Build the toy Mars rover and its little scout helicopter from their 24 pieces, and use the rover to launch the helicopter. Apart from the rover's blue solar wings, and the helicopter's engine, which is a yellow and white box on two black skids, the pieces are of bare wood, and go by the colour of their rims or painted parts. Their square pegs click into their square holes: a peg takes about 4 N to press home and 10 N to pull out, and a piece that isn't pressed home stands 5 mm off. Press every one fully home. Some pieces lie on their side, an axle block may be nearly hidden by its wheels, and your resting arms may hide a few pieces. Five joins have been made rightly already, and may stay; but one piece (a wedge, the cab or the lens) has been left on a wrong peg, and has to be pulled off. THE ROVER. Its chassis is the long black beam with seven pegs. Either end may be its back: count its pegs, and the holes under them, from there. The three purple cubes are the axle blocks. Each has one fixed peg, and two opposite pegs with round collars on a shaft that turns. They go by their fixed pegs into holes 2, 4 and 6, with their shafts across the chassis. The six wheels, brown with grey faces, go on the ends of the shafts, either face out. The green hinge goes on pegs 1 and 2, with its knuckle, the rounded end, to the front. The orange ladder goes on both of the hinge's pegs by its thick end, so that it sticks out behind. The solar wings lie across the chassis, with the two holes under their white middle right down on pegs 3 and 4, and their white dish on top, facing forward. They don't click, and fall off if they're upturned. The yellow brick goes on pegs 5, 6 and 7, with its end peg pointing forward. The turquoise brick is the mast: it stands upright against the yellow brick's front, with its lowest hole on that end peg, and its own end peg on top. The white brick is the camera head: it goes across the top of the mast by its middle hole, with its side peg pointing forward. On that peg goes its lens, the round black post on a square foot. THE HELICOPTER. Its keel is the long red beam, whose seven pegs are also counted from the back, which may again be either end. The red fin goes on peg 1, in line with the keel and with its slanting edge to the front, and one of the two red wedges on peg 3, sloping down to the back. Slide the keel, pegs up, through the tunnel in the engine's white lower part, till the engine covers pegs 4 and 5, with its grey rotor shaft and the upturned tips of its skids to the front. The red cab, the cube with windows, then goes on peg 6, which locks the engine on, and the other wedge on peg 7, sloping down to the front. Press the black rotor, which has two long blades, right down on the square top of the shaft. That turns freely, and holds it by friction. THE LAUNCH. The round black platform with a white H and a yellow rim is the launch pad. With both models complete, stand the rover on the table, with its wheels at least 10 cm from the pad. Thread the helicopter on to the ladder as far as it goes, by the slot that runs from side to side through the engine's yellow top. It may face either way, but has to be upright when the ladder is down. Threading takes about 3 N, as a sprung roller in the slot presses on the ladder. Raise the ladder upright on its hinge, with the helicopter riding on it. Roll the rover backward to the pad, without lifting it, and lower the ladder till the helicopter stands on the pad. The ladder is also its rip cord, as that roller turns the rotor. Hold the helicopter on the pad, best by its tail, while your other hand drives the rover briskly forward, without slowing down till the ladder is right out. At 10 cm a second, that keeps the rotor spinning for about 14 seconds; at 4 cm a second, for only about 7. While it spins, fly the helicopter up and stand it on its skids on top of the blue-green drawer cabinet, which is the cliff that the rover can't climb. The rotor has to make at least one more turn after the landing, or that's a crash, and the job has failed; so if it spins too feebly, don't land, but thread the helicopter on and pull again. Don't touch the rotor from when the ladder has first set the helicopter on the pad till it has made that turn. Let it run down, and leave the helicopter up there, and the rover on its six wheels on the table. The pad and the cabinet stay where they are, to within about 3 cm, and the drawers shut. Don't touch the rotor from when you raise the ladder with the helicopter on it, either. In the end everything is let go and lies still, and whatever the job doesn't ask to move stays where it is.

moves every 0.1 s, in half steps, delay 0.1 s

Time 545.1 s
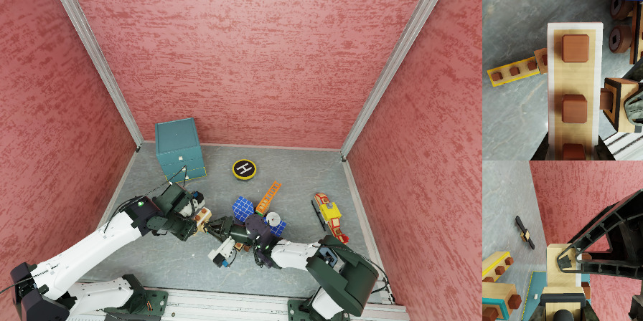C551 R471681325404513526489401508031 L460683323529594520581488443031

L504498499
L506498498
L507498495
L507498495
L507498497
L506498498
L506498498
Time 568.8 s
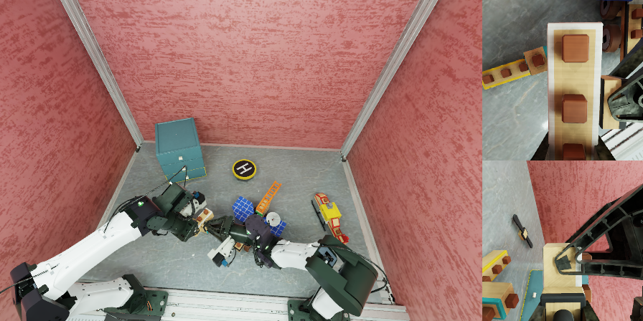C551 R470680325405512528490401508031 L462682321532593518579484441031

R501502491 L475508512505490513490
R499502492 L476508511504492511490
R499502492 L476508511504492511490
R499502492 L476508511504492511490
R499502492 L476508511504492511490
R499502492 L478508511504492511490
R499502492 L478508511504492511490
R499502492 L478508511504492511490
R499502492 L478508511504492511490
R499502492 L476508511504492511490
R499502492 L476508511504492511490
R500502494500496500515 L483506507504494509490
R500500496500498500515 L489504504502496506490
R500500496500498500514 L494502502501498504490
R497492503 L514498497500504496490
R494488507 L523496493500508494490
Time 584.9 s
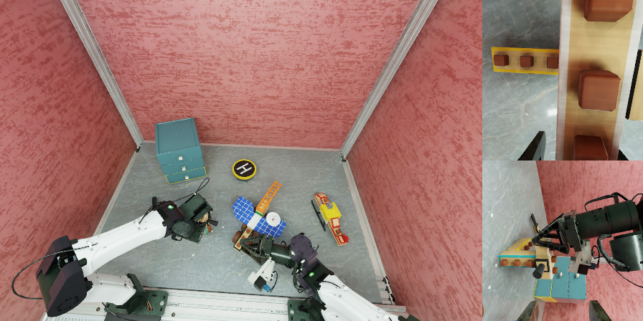C551 R501679309405513528489401508044 L458700326504597523595504469045

L529474531516502485500
L532474533518502485500
L533474535519502484500
L533474535519502484500
L529474531518500485500
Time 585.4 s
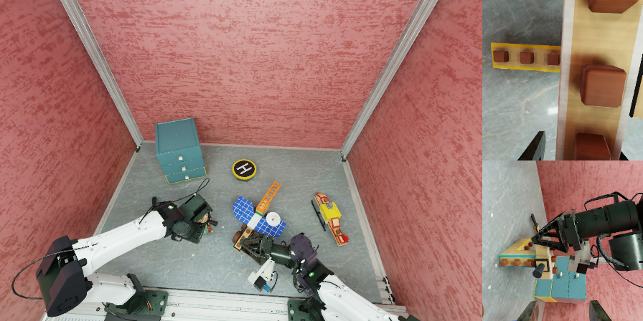C551 R501679309405513528489401508044 L458700326504597523595504469045

L525476527515500488500
L519480521512500491500
L512482515509500495500
L506488510506500498500
L500494504
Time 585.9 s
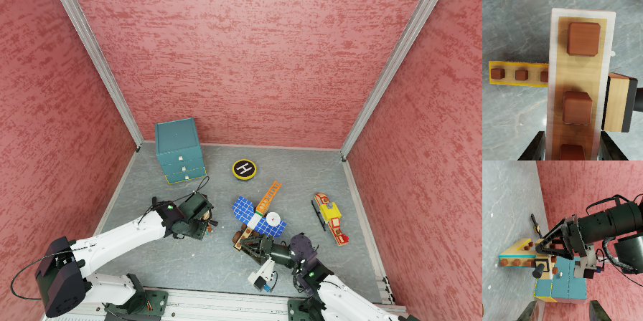C551 R501679309405513528489401508044 L462698330510595530595500469045

hold
hold
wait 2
R505502496490506491500 L498482494498500501505
R508506493478512483500 L496462489498500501505
R519512484469518476500 L494446485
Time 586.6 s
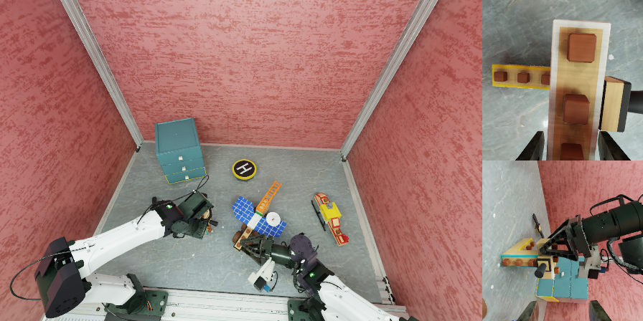C551 R502679308406516529487401511044 L462695330510595531595500469049

R529518480463522471500 L490442480
R543544473455526466500 L472454472493482503500
R552562467451528463500 L454464464486466503500
R560572462451528461500 L443476464483454500500
R565572458451528461500 L440482467480446499500
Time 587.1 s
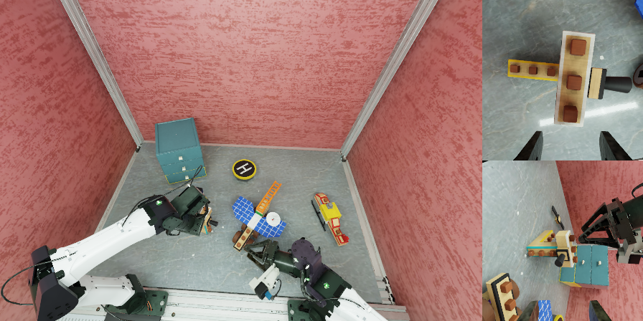C551 R507680303412532536477407528044 L461684328510594532597498475049

R567574457451528461500 L443490475482444498500
R567576457453530462500 L446496482480442499500
R562578461454530464500 L451504489481442496500
R559576464457530465500 L454508497481440496500
R548574475459532467500 L460516503481440495500
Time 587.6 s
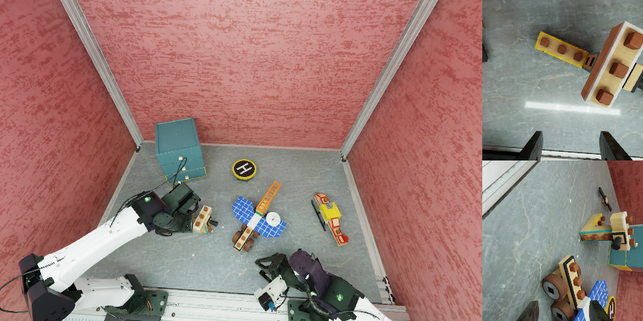C551 R517696294429561534464426557044 L451681326502596526599495511049

R538572483460532468500 L466522507480442493500
R527550492472524477500 L474532510480444493500
R518528497482518486500 L480538514478444493500
R510506498492510497500 L486544518478444493500
R505500496496504500500 L490550523480444493500
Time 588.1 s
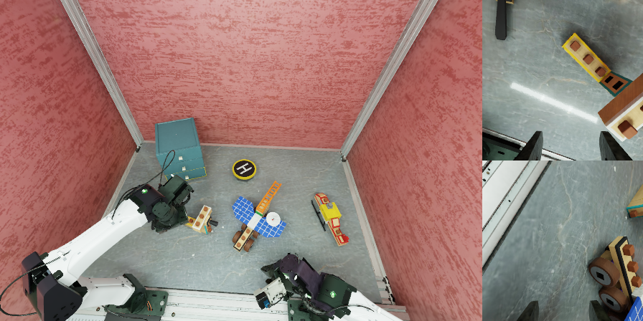C551 R522705292442575531463441572044 L445684329498598520591493541049

R505500496 L497552527481444490500
R505500496 L501554530483442489500
R503498497 L508560531483442489500
R501496497 L513562534483442489500
R499496498 L519562531484444491500
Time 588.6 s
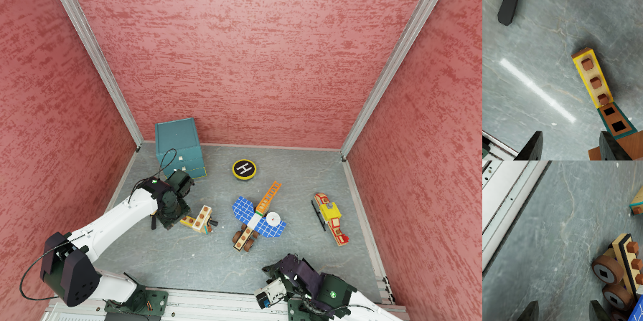C551 R522705292443576531463443573044 L444693336496599512572495569049

R497494499 L520556529486448491500
R496494500 L519548522486456492500
R496494500 L517540517488462492500
R496494500 L515534511489468494500
R496494500 L513532506489472494500
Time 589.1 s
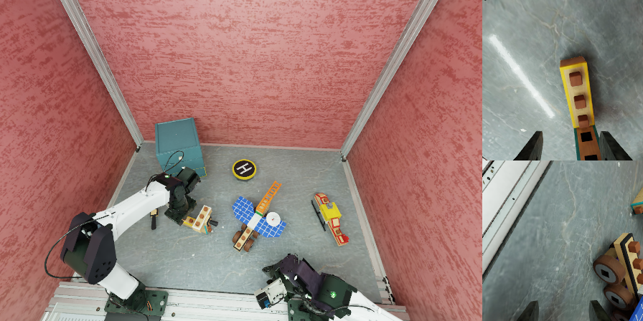C551 R523705292443576531463443574044 L447701343498600507553495585049

R497496499 L510530503488476496500
L509530501488478496500
L508528499486480497500
L507528497487482499500
L505526496487484499500
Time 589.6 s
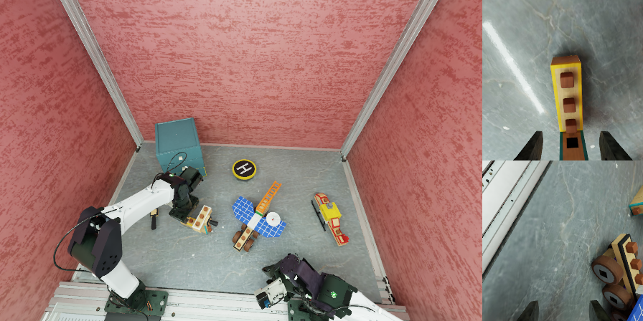C551 R522705292443576531464443574044 L450704345500600506543495590049

L502524493489488498500
L500520489489490498500
L499518487489492500500
L497518486487494501500
L497518486487494501500
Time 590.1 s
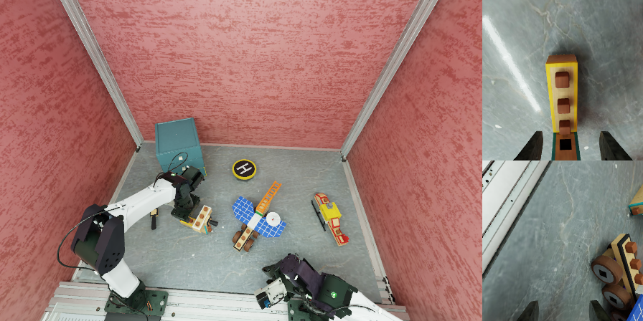C551 R522705292443576531464443574044 L451705346500600505539495592049

L497516486489496500500
L496510489492496501500
L496504491494498502500
L495504491
L496504495
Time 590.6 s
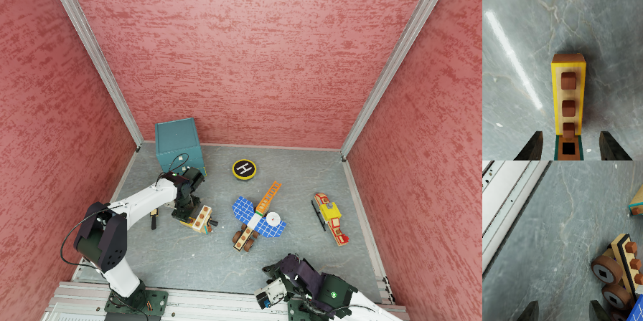C551 R522705292443576531464443574044 L451707345500600501537499593049

hold
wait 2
L496518501500498500500
L494536502
L494536502
L498540501
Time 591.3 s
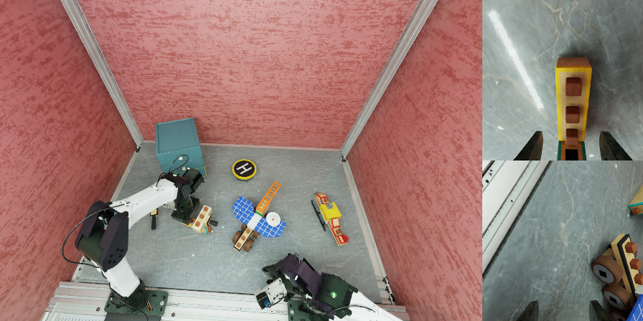C551 R522705292443576531464443574044 L450709344499600499536501593049

L502536506501500497500
L502538506
L502530506
L503526503
L503522503
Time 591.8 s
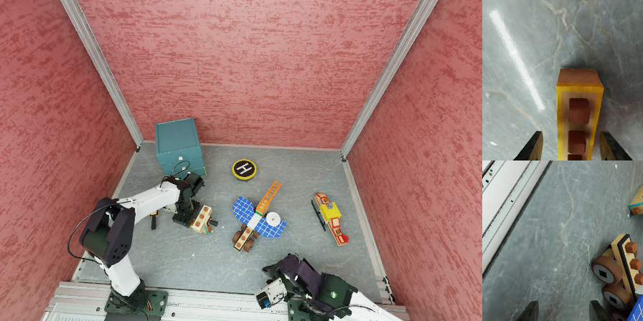C551 R522705292443576531464443574044 L449715344499600498535502593049

L503524501
L503526501
L503526501
L503526501
L502520499
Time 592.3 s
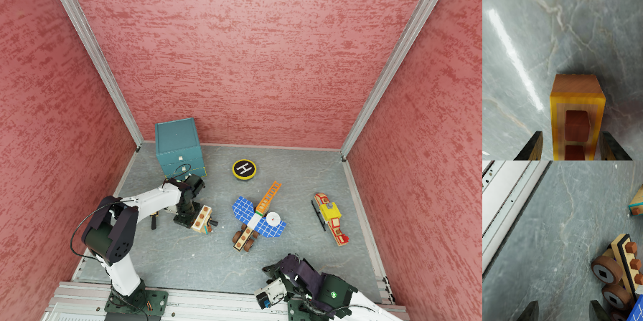C551 R522705292443576531464443574044 L449719345500600499535501593049

L502512499
L502508499
L502508499
L501508497
L501506497
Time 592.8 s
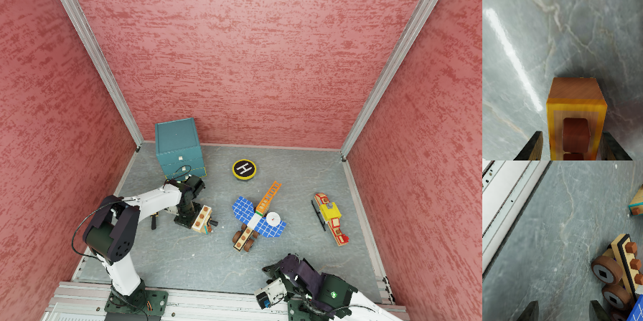C551 R522705292443576531464443574044 L449720345500600499535501593049

L499506498
hold
L500502500502500499460
L500500500502500499460
L500498500500500500470
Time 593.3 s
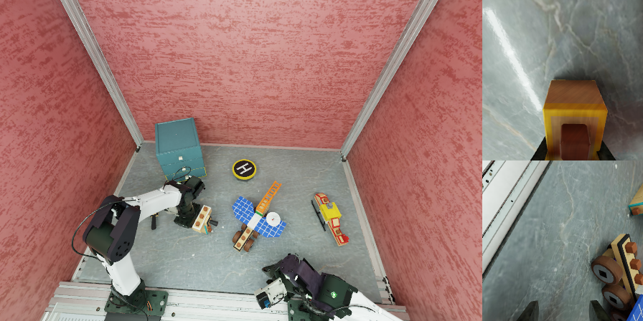C551 R522705292443576531464443574044 L449721345500600499535500594031

L500498500500500500470
L500498500500500500470
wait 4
L500476500
L499454498
L505434496500516500490
L513414499504532499490
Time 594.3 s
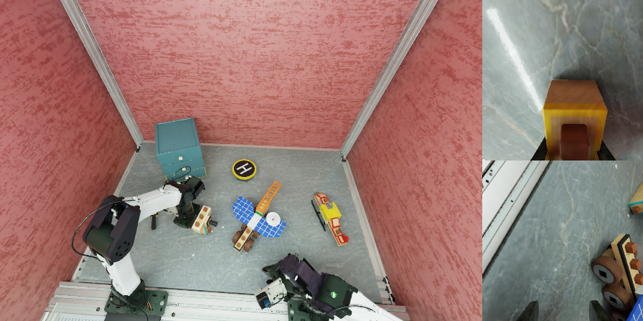C551 R522705292443576531464443574044 L449720344499600497536503593031

L523406499507546495490
L529408493506554498490
L538420481504558499490
L542428475502558499490
L546434474502556499490
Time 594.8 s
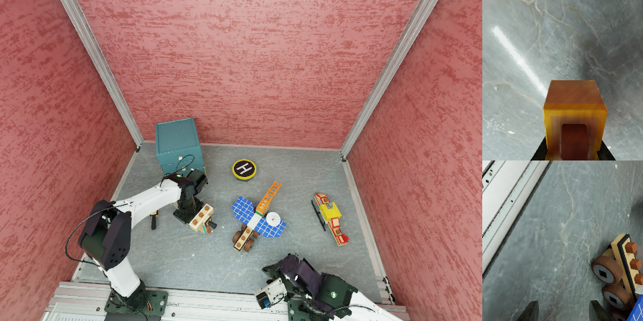C551 R522705292443576531464443574044 L455707342500600498562502578031

L552436473504556499490
L558440473505556496490
L563448469503556497490
L565454468504554499490
L569460467504554499490
